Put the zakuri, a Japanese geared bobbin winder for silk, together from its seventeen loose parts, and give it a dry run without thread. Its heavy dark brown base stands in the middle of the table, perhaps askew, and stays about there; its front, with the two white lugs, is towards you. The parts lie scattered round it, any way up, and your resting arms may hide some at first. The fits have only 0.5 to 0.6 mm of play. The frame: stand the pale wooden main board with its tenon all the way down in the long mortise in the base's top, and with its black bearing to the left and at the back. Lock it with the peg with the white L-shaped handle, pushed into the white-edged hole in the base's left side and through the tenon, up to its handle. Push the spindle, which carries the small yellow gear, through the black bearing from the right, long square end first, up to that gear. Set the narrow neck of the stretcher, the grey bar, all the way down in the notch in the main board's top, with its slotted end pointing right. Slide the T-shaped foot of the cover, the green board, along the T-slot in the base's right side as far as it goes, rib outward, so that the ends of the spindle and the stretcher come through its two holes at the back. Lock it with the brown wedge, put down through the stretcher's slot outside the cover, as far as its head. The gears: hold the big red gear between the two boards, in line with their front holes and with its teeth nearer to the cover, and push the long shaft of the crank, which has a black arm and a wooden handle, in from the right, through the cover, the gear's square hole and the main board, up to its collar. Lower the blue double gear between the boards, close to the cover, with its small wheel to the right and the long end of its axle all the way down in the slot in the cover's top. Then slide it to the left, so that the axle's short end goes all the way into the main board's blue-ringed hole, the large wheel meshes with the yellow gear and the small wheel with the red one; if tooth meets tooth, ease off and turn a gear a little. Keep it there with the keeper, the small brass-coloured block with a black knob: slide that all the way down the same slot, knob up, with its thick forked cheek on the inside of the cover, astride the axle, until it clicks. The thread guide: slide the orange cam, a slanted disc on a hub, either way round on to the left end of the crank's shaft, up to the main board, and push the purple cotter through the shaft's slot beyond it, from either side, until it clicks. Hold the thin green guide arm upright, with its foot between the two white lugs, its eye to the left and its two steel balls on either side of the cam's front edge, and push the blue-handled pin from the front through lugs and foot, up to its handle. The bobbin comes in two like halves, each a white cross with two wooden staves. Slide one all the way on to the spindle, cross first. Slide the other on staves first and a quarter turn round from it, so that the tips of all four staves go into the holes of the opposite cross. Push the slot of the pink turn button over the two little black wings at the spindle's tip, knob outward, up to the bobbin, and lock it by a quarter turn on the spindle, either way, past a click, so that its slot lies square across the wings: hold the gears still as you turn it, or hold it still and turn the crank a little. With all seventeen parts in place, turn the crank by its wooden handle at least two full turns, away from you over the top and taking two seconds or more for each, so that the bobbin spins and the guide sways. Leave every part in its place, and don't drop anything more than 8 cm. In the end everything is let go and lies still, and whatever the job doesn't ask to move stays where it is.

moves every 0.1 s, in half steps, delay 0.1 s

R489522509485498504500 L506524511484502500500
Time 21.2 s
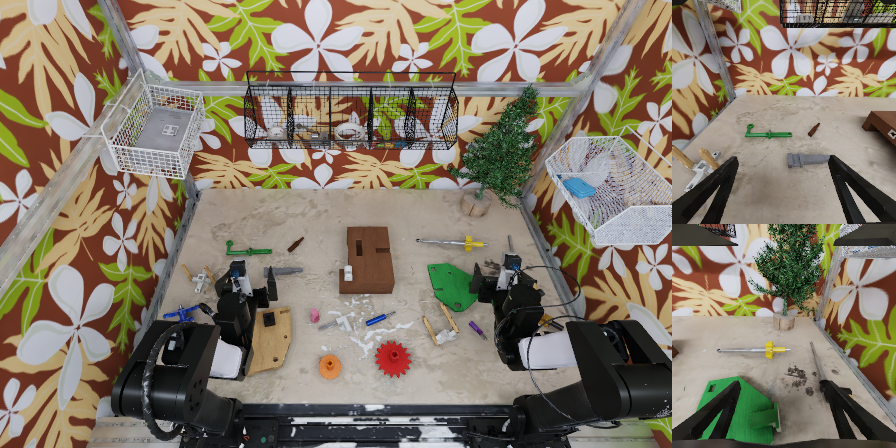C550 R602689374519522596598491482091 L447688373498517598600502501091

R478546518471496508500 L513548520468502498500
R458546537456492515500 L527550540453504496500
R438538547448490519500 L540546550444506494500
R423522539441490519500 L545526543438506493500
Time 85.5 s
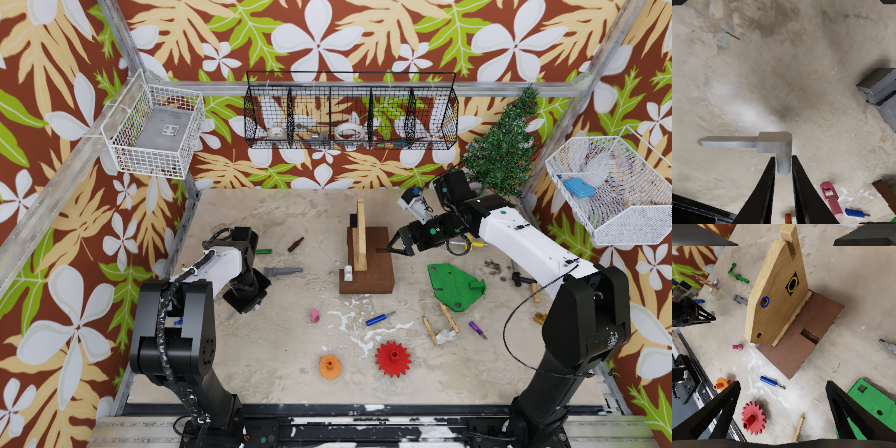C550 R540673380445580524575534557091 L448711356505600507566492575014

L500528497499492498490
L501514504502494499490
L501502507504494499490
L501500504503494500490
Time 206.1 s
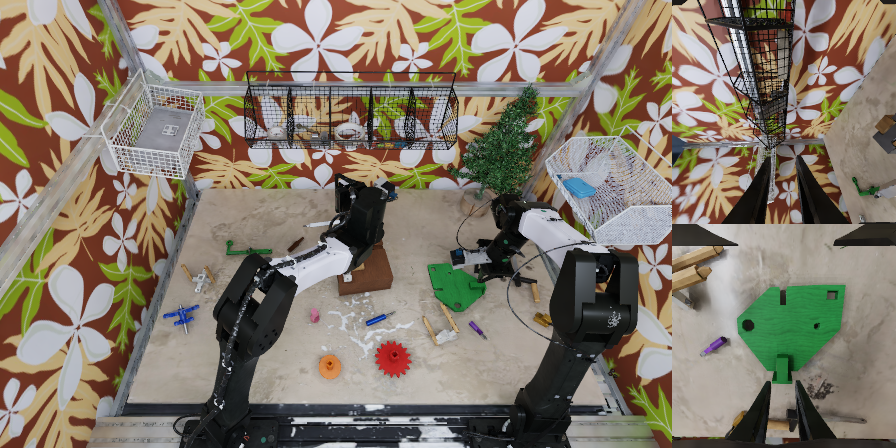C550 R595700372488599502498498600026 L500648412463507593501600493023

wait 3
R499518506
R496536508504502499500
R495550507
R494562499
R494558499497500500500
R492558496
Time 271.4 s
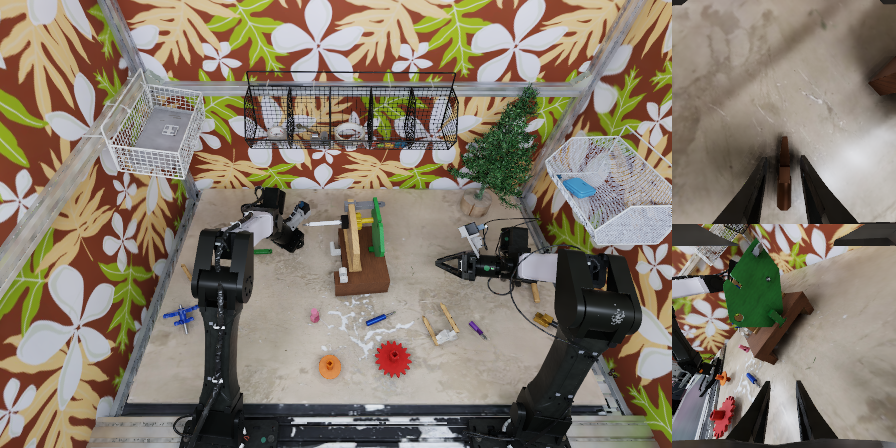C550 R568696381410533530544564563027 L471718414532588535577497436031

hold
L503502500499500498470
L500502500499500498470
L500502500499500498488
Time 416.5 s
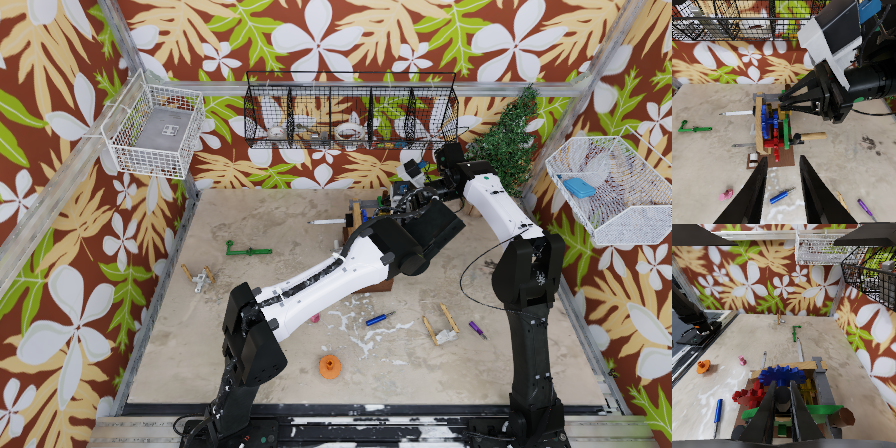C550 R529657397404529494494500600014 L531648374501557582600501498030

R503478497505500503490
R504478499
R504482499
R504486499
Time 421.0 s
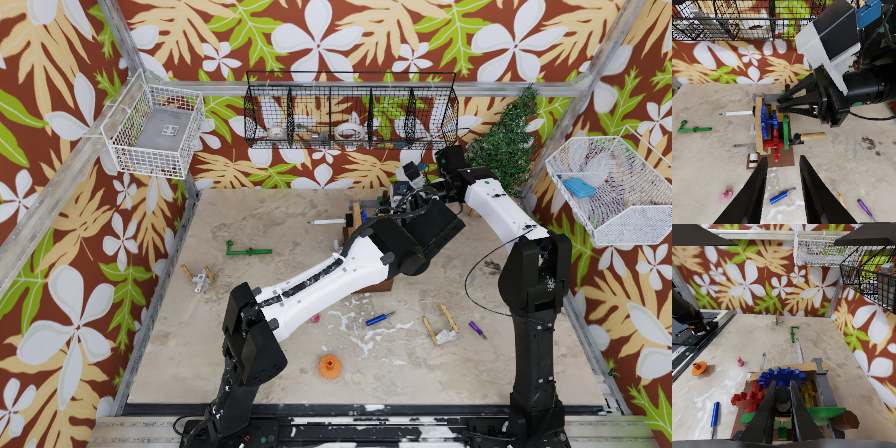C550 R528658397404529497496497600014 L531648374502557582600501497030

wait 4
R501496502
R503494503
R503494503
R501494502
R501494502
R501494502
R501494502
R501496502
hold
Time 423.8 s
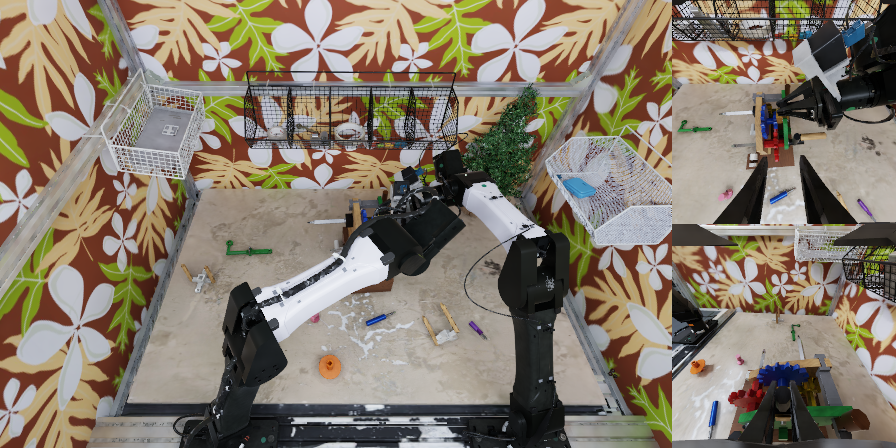C550 R528661397404529497496498600014 L531648374502557582600501497030

R501530502
R502532499
R502530499
R503532500496500498490
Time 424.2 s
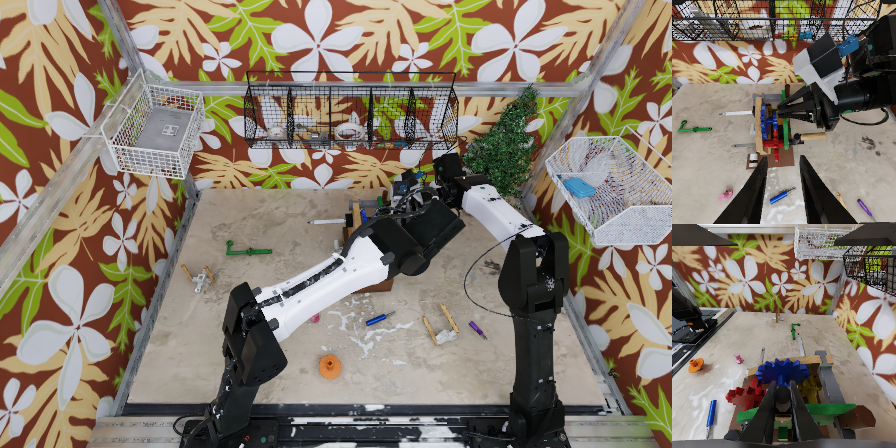C550 R528663397404528497496498600014 L531648374502557582600501497030

R501536502495502497490
R501534502493502495490
R501534502495502497490
R500526500496500498490
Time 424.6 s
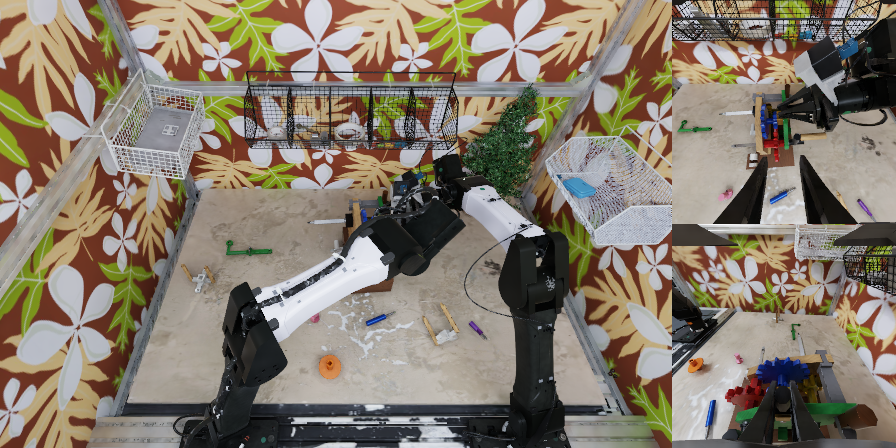C550 R528664397404528497496498600014 L531648374502557582600501497030

R500520500
R499514498498498501490
R499510498
R499510498
R499510498
R499512498
R500510500
R500510500
R500510500
R499510498
R499510498
R500510500
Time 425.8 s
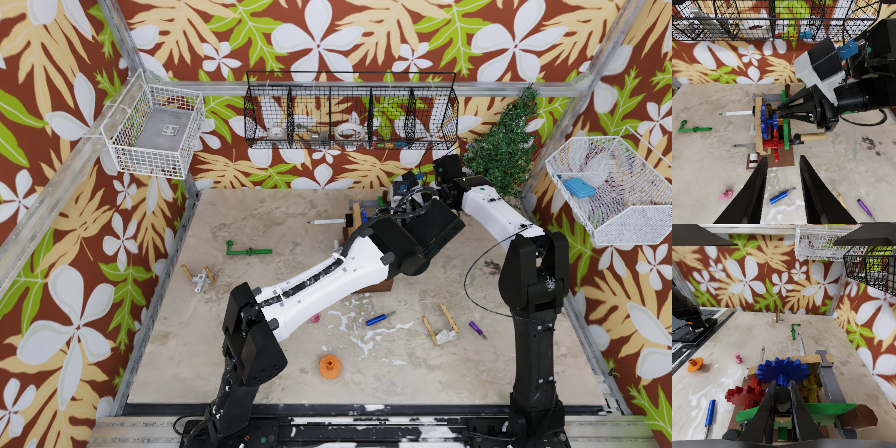C550 R528664397404528496495497600014 L531648374502557582600501497030

R500510500
R500510500
R499510498
R500510500
R500510500
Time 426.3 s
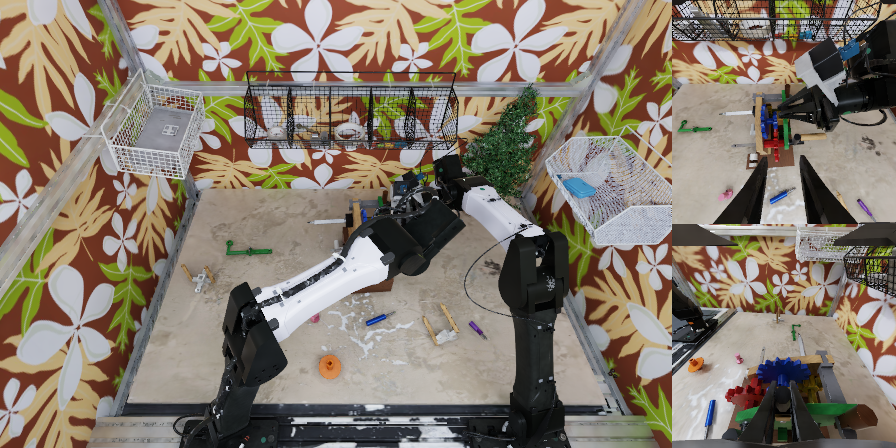C550 R528664397404527496495497600014 L531648374502557582600501497030

R500510500
R500510500
R501508502
R501508502
R501508502
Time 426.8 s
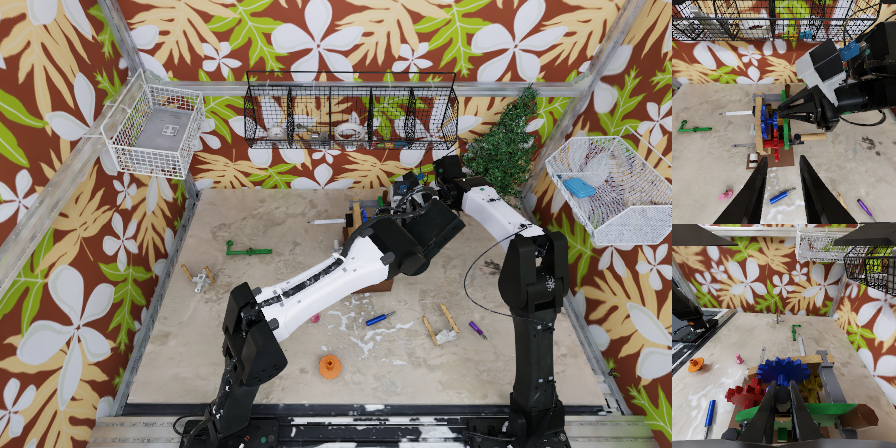C550 R528664397404526496495497600014 L531648374502557582600501497030

hold
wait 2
R500502500500502500522
R500502500500502500522
R500500500500502500518
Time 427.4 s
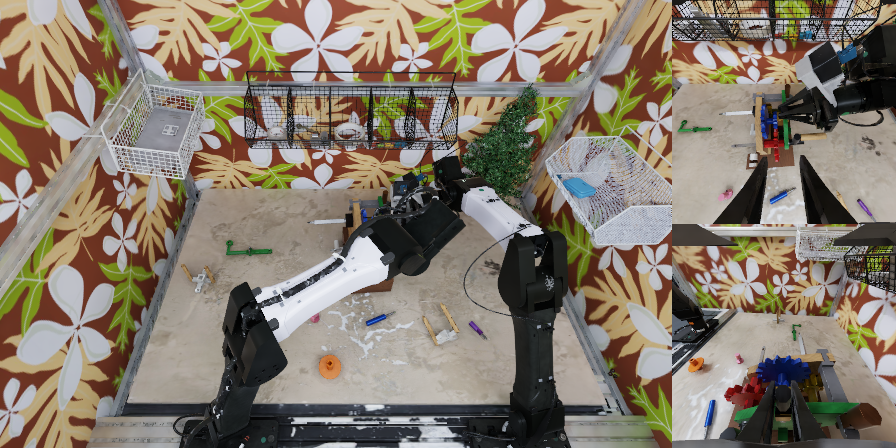C550 R528666396404526495495499600025 L531648374502557582600501497030

R501486504
R501482504
R500484503
R498484501
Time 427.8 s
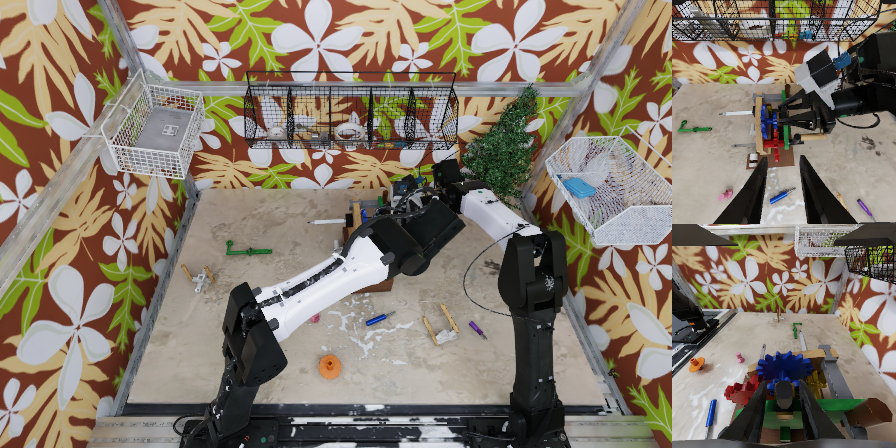C550 R528667396404526495495500600034 L531648374502557582600501497030

R500484500
R502486499
R502486499
R500486497
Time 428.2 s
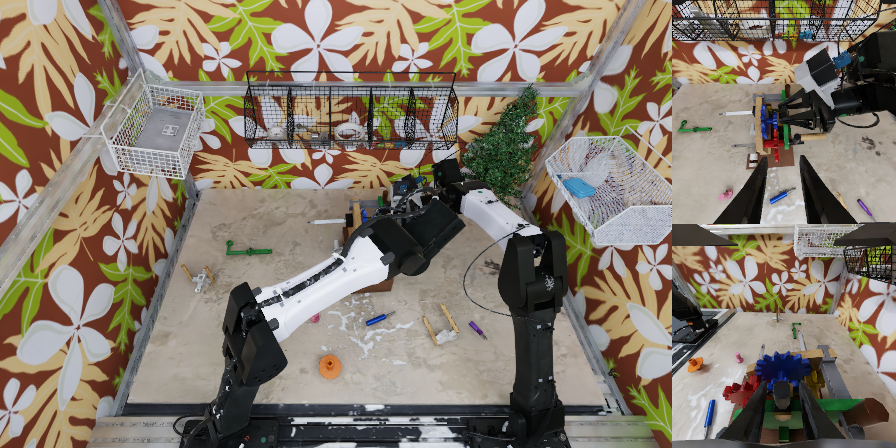C550 R528667397404526496496500600034 L531648374502557582600501497030

R500488497
R499490498
R500496500
hold
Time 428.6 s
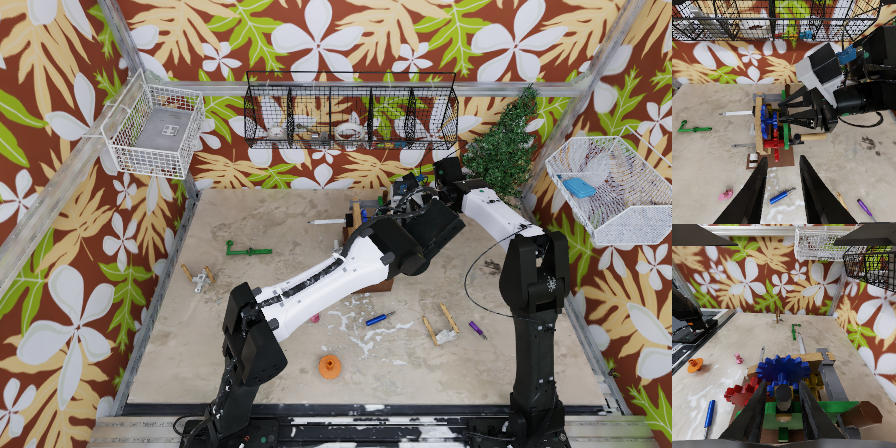C550 R528665397404526496496498600034 L531648374502557582600501497030

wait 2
R510500497499498498500 L500516490494512515506
R523500494496498498500 L502530480488526530506
R535498495 L497560458478548556500
R547506498 L492582439471564575500
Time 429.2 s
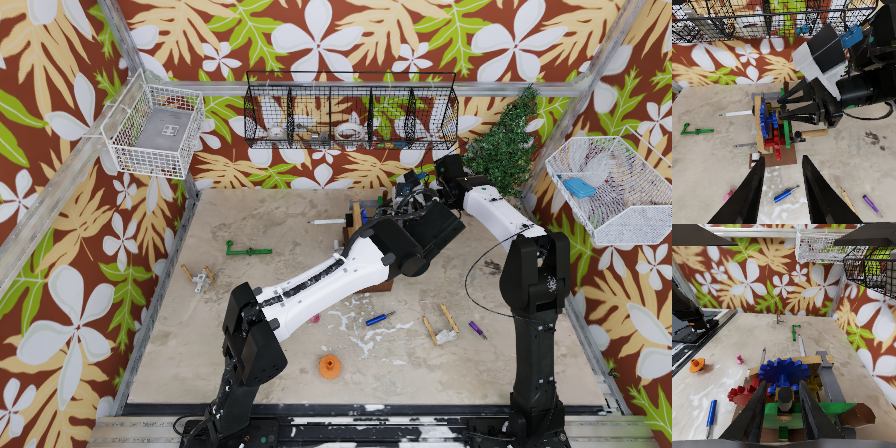C550 R530662396404527496495496600034 L531650373502559580599508492035

R542514502494498499500 L482592420465578584500
R532524505493496501500 L471582410462588587500
R516538500488496502500 L459572402461594585500
R505542496487496503500 L454568401461598583500
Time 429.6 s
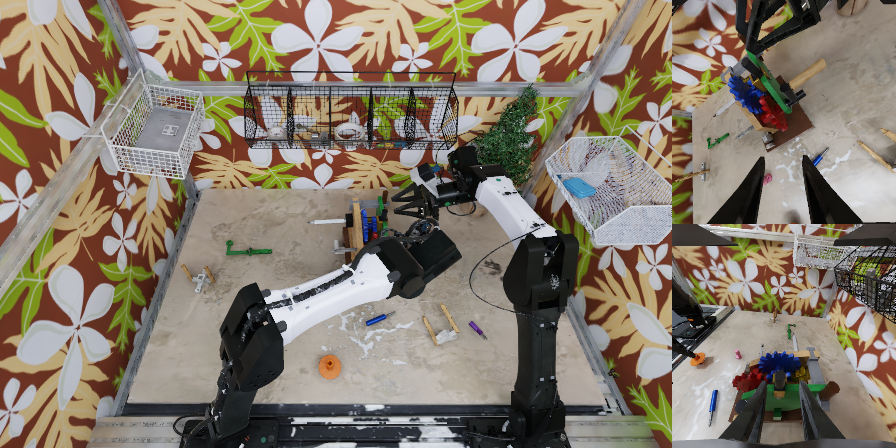C550 R536658398404528499497492600034 L530668362500574567578542454035

R499538493487496503500 L446572397459602579500
R499536496487496503500 L440576394456604579500
R499534496488496504500 L432576390452608574500
R499532498490496503500 L427572387451610570500
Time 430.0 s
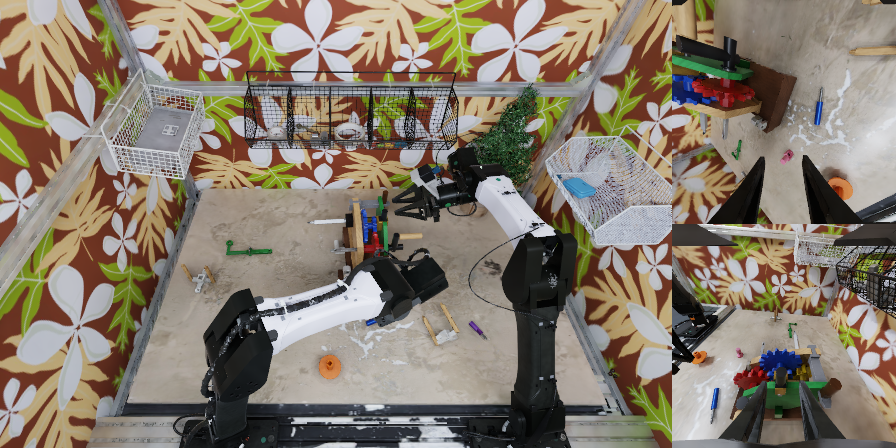C550 R537659397404528498496493600034 L522681347495586551527550418035

R499530498490498503500 L417566384447612565500
R500522500491498502500 L412562384445612560500
R500508500 L411554389445606552500
L409548393445600547500
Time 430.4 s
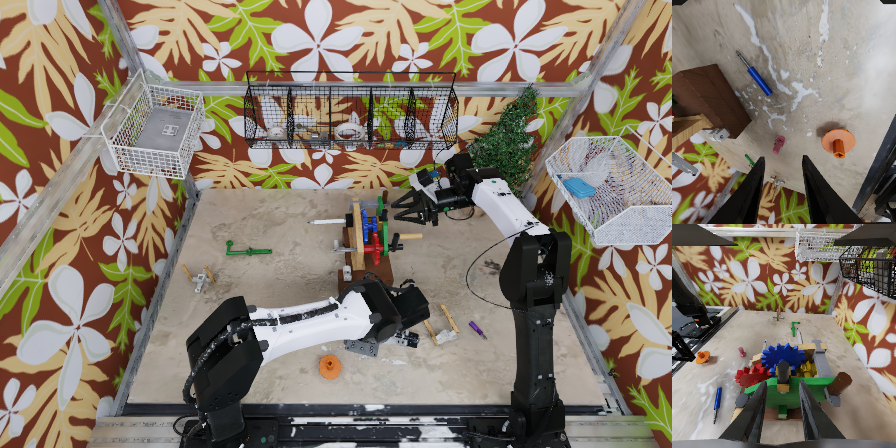C550 R536663397404527495495498600034 L510694331486594533467527410035

R501494502 L425534414455580536500
R501490502 L439522431463562527500
R501492502 L460508453474538516500
R501494502 L469500468482522509500
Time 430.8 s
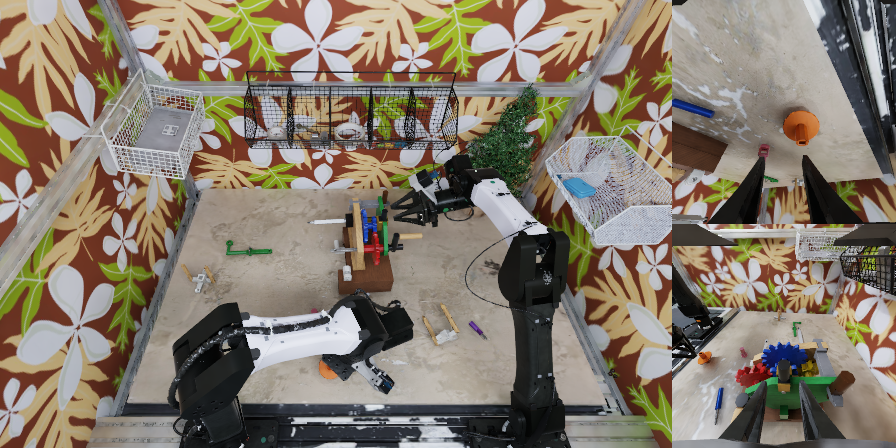C550 R536664397404527495494499600034 L501700321479596521433502426035

L476494476487512506500
L477492480491506505500
L477492480491504505500
L477492480491502505500
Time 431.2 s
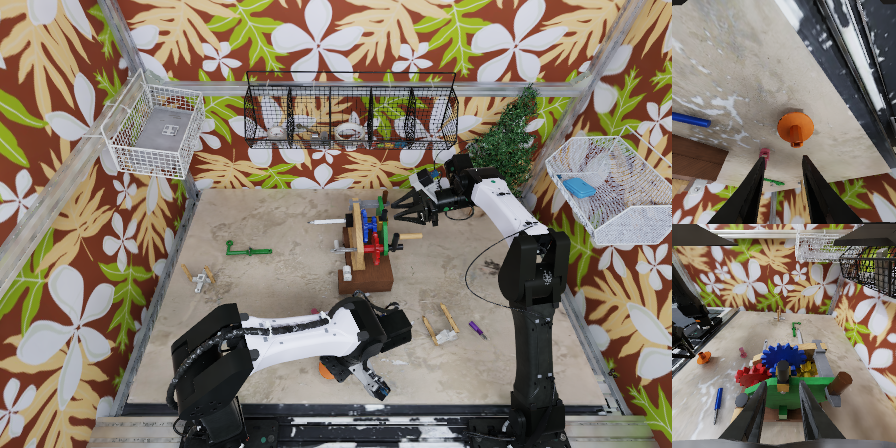C550 R537663397404527495494498600034 L500701320479596519428498430035

L479494484493502503500
L486498488495500504500
L491500495
hold
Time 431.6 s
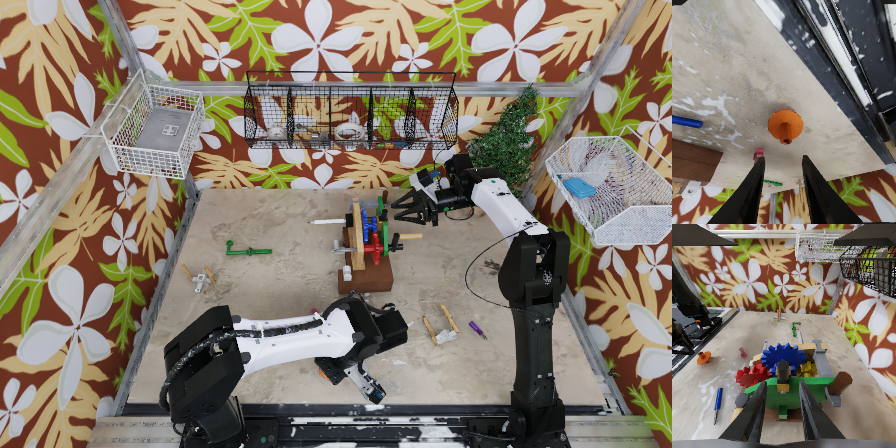C550 R537663397404527495494498600034 L498700317478596517427495431035

hold
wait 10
L501512504502492499500
L502524509503482495500
L499534511505476493500
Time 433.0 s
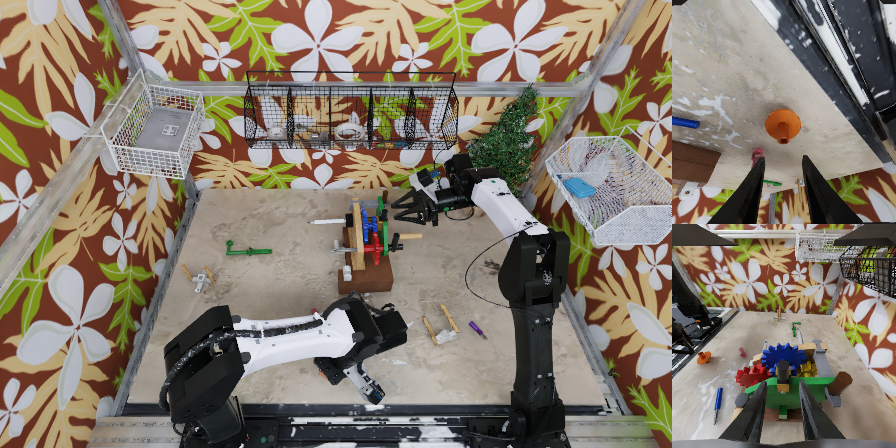C550 R537663397404527495494498600034 L498700317478596516428495431035

L496542511503474495500
L496544514505480496500
L500544513503486497500
L498544510502492499500
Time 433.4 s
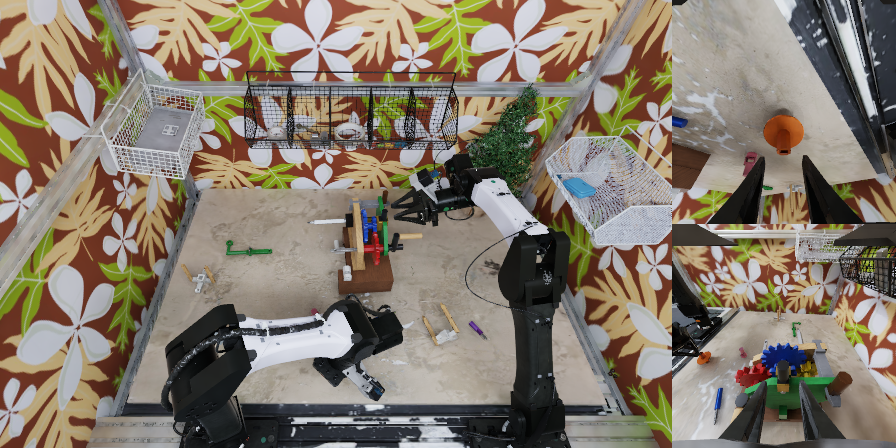C550 R537663397404527495494498600034 L496705318478596516435497424035

L496542511502494499500
L496530508
L499520508
L502512506
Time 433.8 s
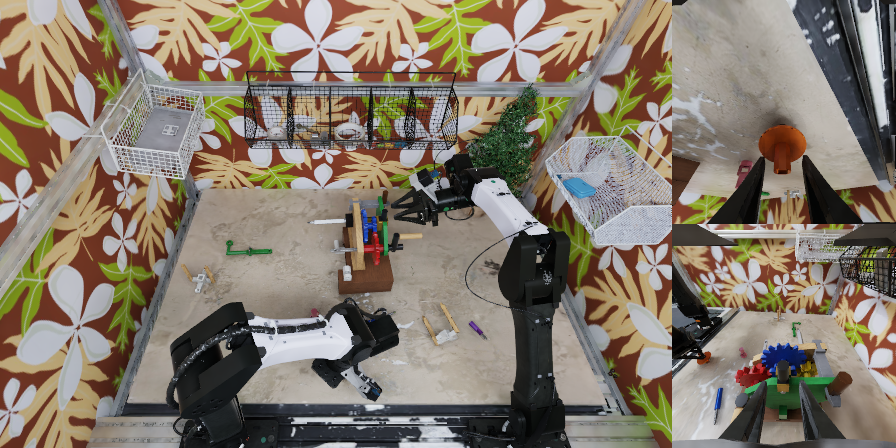C550 R537663397404527495494498600034 L496709319477596515436497423035

L499510506
L498510504
L495510504
L497508503
